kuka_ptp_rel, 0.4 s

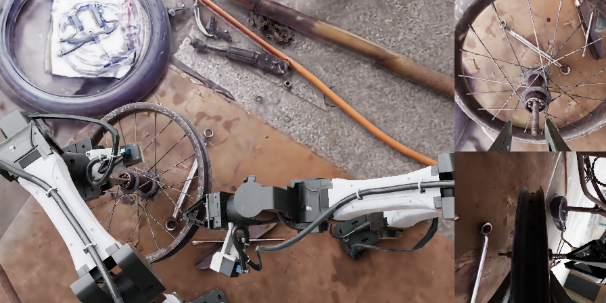R joints 63 74 34 9 -2 -92, 170 113 142, 36 79 -50, 19 46 87, 31. L joints 10 105 96 -93 26 116, 304 209 174, -10 -44 -89, -97 23 -1, 33. Camera 28 116 1231, 20 -10 -97, -46 -89 0

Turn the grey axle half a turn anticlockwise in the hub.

R: PTP_REL {A1 -0.02, A2 0.13, A3 -0.08, A4 0.21, A5 -0.02, A6 -0.01}
R: GRIP(0.0)
L: PTP_REL {A1 -0.77, A2 0.61, A3 -1.44, A4 0.74, A5 -0.08, A6 -0.14}
L: GRIP(32.0)
